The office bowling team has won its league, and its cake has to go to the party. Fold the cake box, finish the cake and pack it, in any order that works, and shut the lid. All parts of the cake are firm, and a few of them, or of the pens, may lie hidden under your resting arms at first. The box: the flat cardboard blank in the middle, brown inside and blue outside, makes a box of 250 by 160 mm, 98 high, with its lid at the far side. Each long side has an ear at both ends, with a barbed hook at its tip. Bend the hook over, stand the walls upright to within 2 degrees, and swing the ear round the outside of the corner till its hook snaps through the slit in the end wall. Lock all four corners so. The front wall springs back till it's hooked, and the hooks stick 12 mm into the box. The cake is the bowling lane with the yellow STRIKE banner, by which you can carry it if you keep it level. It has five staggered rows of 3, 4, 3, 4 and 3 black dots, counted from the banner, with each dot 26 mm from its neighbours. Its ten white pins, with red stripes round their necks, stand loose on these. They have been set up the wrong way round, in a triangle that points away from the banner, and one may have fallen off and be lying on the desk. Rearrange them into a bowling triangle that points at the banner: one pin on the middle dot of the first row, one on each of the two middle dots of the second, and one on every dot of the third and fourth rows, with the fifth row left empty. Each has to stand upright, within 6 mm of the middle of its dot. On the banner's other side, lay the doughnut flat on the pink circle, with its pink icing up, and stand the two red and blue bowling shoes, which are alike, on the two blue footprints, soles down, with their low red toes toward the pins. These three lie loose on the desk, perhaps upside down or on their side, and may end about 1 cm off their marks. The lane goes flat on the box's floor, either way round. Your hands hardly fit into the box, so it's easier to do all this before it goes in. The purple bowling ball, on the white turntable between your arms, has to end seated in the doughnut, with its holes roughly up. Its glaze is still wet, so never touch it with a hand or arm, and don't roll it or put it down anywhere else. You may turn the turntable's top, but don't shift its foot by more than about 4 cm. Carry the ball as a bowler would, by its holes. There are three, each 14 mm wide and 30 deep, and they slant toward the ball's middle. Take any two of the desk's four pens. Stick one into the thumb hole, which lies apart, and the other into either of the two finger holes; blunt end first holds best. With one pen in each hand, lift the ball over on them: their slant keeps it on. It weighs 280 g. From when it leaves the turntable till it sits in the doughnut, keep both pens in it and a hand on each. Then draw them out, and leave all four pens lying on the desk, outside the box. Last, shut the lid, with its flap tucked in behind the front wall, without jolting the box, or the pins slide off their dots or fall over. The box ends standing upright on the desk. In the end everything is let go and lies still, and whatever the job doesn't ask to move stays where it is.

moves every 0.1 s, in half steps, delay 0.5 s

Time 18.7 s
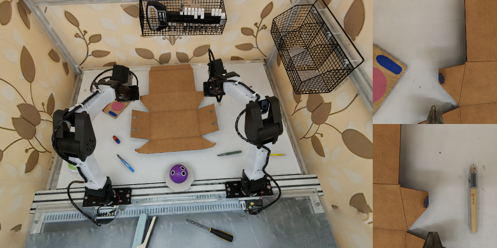C561 R527699407486589544599511509000 L431697399509588548599488503000

R518522405468502496500 L495530399466496502500
R519524399464504494500 L493532393462496501500
R522528381460502493500 L494534377458496501500
R516526403466502494500 L493532399464498502500
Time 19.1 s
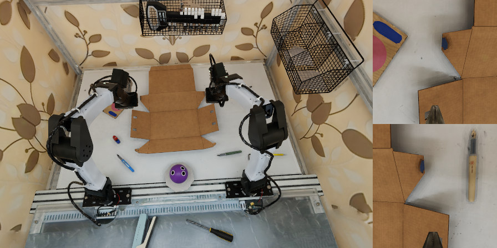C561 R529699395488593533599510508000 L432698387509593536599489504000

R519524401464502494500 L495530395464498502500
R519522397462504494500 L493530391460496503500
R522524379458502491500 L494530373456496503500
R521524397464502492500 L493528395462496503500
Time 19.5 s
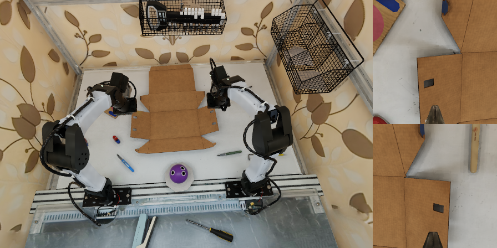C561 R530698385488596525599511507000 L432697376510596528599488506000

R523522397464502492500 L489528393460496503500
R525522393461504489500 L487528387458496505500
R528520378457504489500 L486528371453496507500
R525520393461504489500 L487526387460498505500
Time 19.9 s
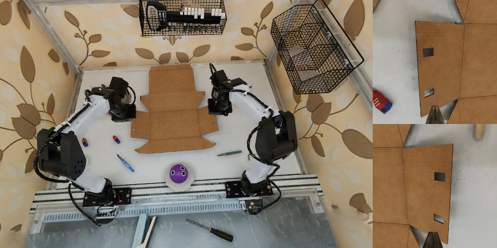C561 R531697374488598515599511506000 L433696365511598519599487507000

R527520392461504489500 L488526385457498507500
R529524390461502487500 L486528385457496507500
R529526388459502487500 L486530381455496507500
R527524400463502488500 L485528395459496507500
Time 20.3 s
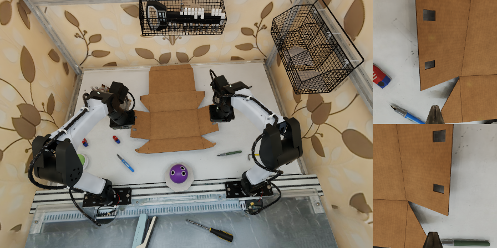C561 R532696362490599505599510505000 L433695354512599509599488509000

R525534425469504488500 L485540419465496508500
R522546443473502488500 L484550439469496508500
R521552455477502488500 L483556449471498510500
R518550463479502491500 L485554459477498509500
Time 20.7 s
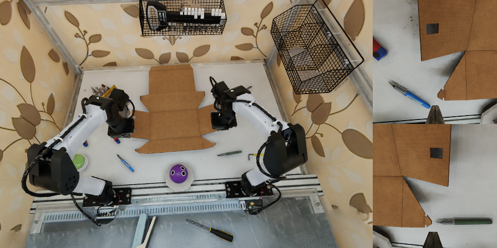C561 R534696351491600496600509503000 L434695342511599499599489509000

R516546469483502491500 L486550465479498509500
R514540471483502491500 L486548467479498509500
R508534474482502493500 L490540471482498505500
R503528478484502497500 L496536476482498503500
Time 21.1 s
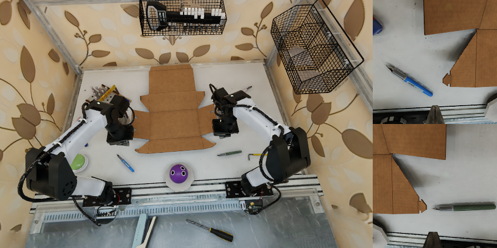C561 R535699344493599489600507502000 L433698334511599491599490511000

R499528478484502499500 L500532476482498501500
R500528476482500499500 L500532476482498501500
R504528472482500497500 L496532472480498503500
R508528470480500495500 L492532469480498503500
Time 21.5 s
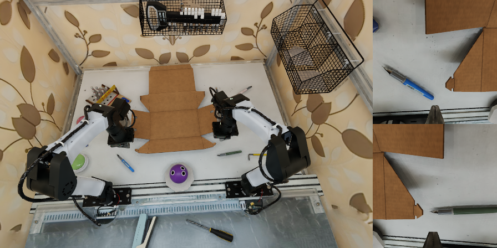C561 R536702343493599488600507502000 L433701334511599491599491511000

R512528469480500493500 L490532465478498505500
R512528467478500493500 L488532465478498507500
R514528467479500491500 L488532463478498507500
R514528467479500491500 L488532463478498507500
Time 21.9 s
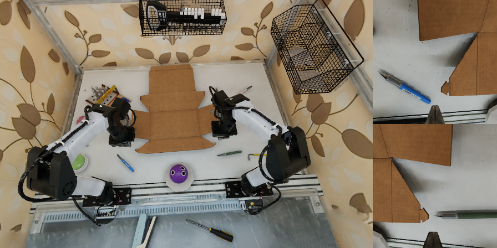C561 R534702344490599490599510502000 L434701335513599493599488511000

R514528467479500491500 L486532463478498507500
R514528467479500491500 L486532463478498507500
R514528467479500491500 L486532463478498507500
R514528467479500491500 L486532463478498507500
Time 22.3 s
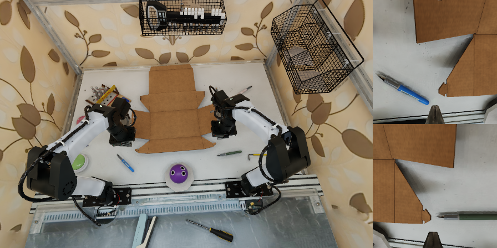C561 R533702345489599491599511502000 L435701336514599494599487511000

R514530467479500491500 L486532463478498507500
R514526469480500493500 L488526467480498507500
R512514477486500495500 L493514480486498503500
R507506482492500495500 L497504488492500501500
R507506484492500495500 L497502490494500502500
R509506485492500495500 L497502490
R509506485492500495500 L497502490
R509506485492500495500 L497502490
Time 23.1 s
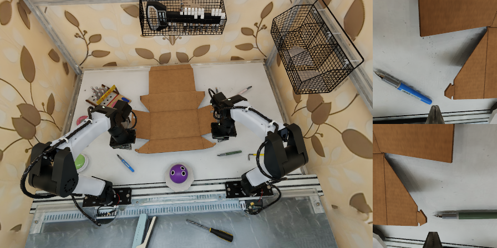C561 R534705343491599485600509501000 L434705333512598487599489512000

R509506485492500495500 L495502490
R509506485492500495500 L497500492
R509506485492500495500 L496500494
R509506487492500497500 L498500494
R507504490 L498500496
R504504494 L498500496
R502502498 L496500496
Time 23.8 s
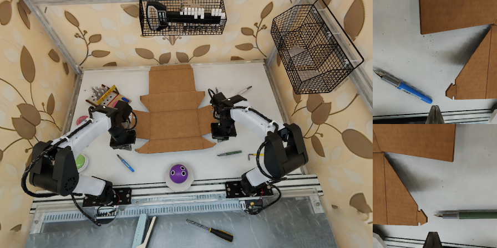C561 R534705342491598485600509501000 L434705332512598486599490512000

L498500496
L498500496
L498500496
L498500496
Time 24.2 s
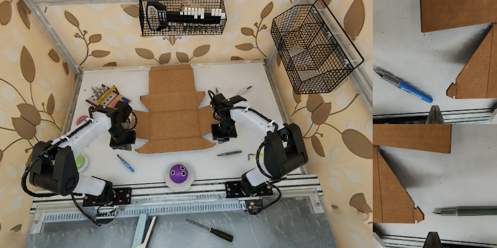C561 R535705341492598483600508501000 L434705332512598485599490512000

L498500496
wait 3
R502516502 L498516500
R504534506 L500534502
R503550508 L500550506500498500500
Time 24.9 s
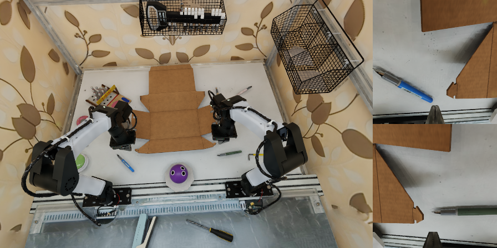C561 R535705340493598482600508501000 L434705332512598485599490512000

R501552516 L503552514
R497536520508500503500 L505536520508498499500
R487520521510500503500 L515520523510498497500
R481510519510500503500 L521512523510498497500
R477502515508500503500 L525504520508498499500
R473496512 L527496516
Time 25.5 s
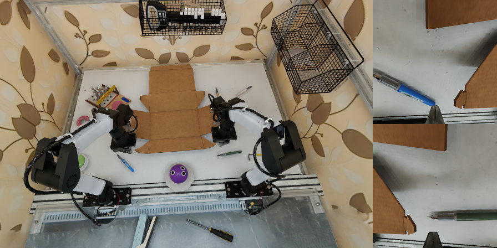C561 R536710339494597478600506501000 L433710330510598481599492512000

R471490510 L527490516
R471486514 L527484520506498498500
R471484516506504502500 L527482522506498496500
R471484514504504502500 L527482522506498496500
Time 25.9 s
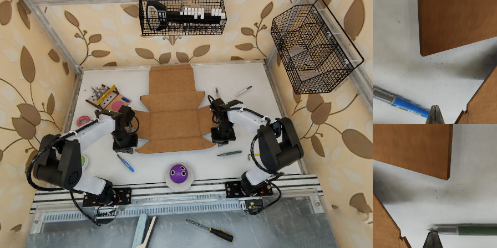C561 R535714341493598480600507502000 L434714332511598483599491513000

R477488511 L521486517504498496500
R483490509 L515488515
R487492509 L513490515
R489492509 L511490515
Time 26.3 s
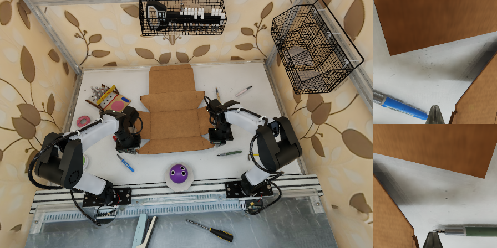C561 R532714340494598480600507503000 L437714331510598482599492513000

R489492509 L511490515506500496500
R489490509 L511490515506500496500
R489492509 L511490515506500496500
R489490509 L511490515506500496500
